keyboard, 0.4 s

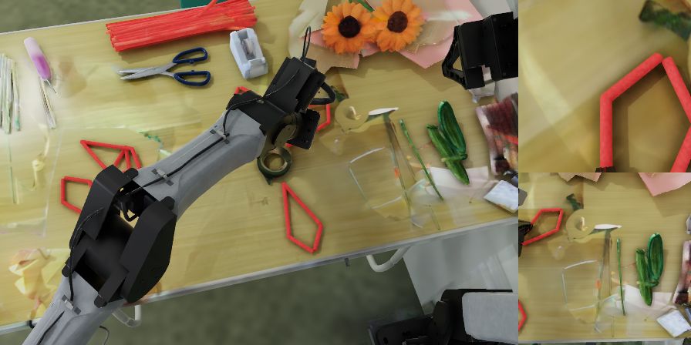R 286 394 358, -9 88 46, 98 -1 22, 92. L 92 688 461, 29 79 54, 92 -7 -39, 2. Camera 703, 3 89 46, 100 -3 0

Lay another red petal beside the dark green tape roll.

L> d1 r2 z25
